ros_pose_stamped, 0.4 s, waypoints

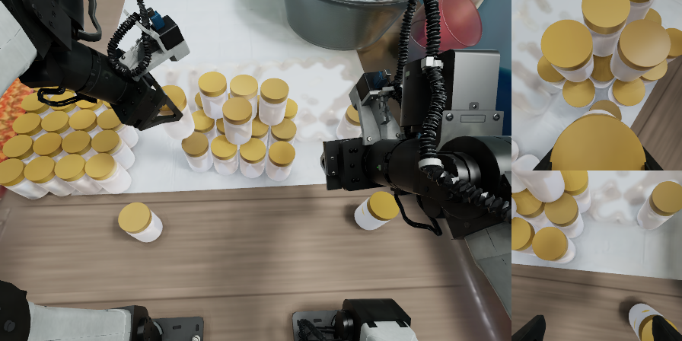R 254 -172 192, 55 7 -83, 11 -99 -1, 83. L 360 129 207, 32 -48 -82, -82 -57 0, 54. Camera 50 -3 550, 46 -4 -89, -4 -100 2
right_pose: {position: {x: 0.2536, y: -0.1719, z: 0.1915}, orientation: {x: -0.956, y: -0.054, z: -0.288, w: 0.020}}
right_gripper: {position: 0.0825}
left_pose: {position: {x: 0.3598, y: 0.1285, z: 0.2073}, orientation: {x: 0.843, y: -0.444, z: 0.267, w: 0.143}}
left_gripper: {position: 0.0543}

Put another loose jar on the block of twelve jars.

right_pose: {position: {x: 0.1580, y: -0.2344, z: 0.1518}, orientation: {x: -0.943, y: 0.161, z: -0.286, w: -0.048}}
right_gripper: {position: 0.0832}
left_pose: {position: {x: 0.3738, y: 0.0898, z: 0.1983}, orientation: {x: 0.849, y: -0.435, z: 0.270, w: 0.133}}
left_gripper: {position: 0.0418}
